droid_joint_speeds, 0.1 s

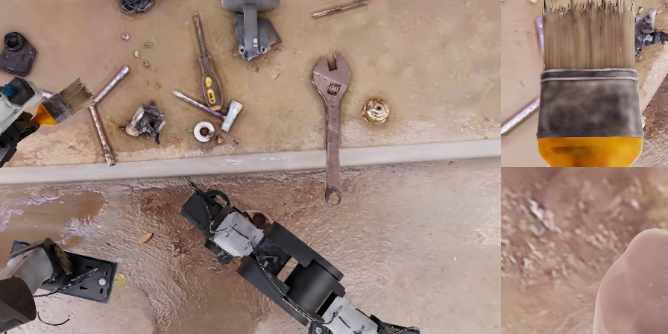R joints 64 125 59 -28 0 18, 135 -21 124, -3 -6 -100, 73 -69 2, 6. L joints 35 72 76 -83 36 72, 236 346 466, 46 -40 -79, -64 -77 1, 19. Camera 74 -63 1467, 17 4 -99, 21 -98 0

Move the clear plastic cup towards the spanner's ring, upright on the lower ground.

[-0.19, -0.24, -0.44, 0.19, 0.01, 0.54, 1.00, 0.00, 0.00, 0.00, 0.00, 0.00, 0.00, 1.00]
